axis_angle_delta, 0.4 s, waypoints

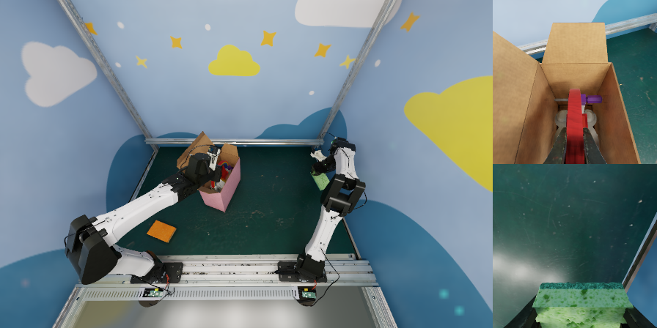R 460 -480 97, 19 8 -98, 33 -94 -2, 61. L 393 63 232, 79 -31 -53, -36 -93 1, 14. Camera -52 -56 800, 63 -2 -78, -1 -100 2

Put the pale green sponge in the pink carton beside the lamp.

right position: 0.0 0.0 0.0; gripper: 6.0
left position: 0.2 0.1 -1.0; rotation: -0.60 -0.58 0.55 1.8; gripper: 0.0
